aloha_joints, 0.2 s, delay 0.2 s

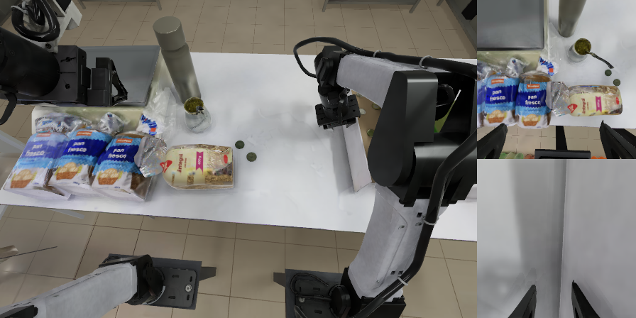R joints 4 127 95 -54 27 0, 440 -250 34, 11 -44 -89, 5 -89 45, 33. L joints 13 78 99 -84 6 11, 277 256 313, 47 0 -88, 2 -100 1, 92. Camera 52 -1 566, 44 6 -90, 8 -100 -3
[0.227, 1.359, 1.733, -1.473, 0.112, 0.186, 1.00, 0.077, 2.215, 1.661, -0.946, 0.474, -0.006, 0.36]

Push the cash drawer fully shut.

[0.227, 1.359, 1.733, -1.473, 0.112, 0.186, 1.00, -0.044, 2.147, 1.642, -0.885, 0.539, -0.155, 0.36]
